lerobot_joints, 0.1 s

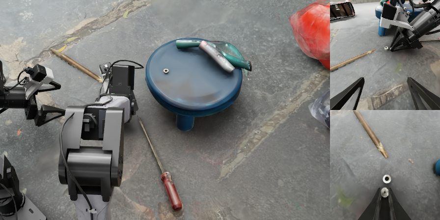R joints 39 123 77 -6 -15 -20, 374 196 14, 29 58 -76, 89 -45 0, 15. L joints 55 93 37 -20 63 76, 264 294 58, 78 -42 -46, -48 -88 0, 92. Camera 13 -320 856, 43 38 -82, 66 -75 0
{"right_j1.pos": 39.2, "right_j2.pos": 122.8, "right_j3.pos": 77.0, "right_j4.pos": -6.2, "right_j5.pos": -15.2, "right_j6.pos": -19.7, "right_grip.pos": 17, "left_j1.pos": 55.0, "left_j2.pos": 93.2, "left_j3.pos": 37.1, "left_j4.pos": -20.3, "left_j5.pos": 62.7, "left_j6.pos": 75.6, "left_grip.pos": 100}

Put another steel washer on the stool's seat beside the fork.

{"right_j1.pos": 39.0, "right_j2.pos": 119.5, "right_j3.pos": 79.6, "right_j4.pos": -11.4, "right_j5.pos": -15.4, "right_j6.pos": -19.7, "right_grip.pos": 0, "left_j1.pos": 55.0, "left_j2.pos": 93.2, "left_j3.pos": 37.1, "left_j4.pos": -20.3, "left_j5.pos": 62.7, "left_j6.pos": 75.6, "left_grip.pos": 100}
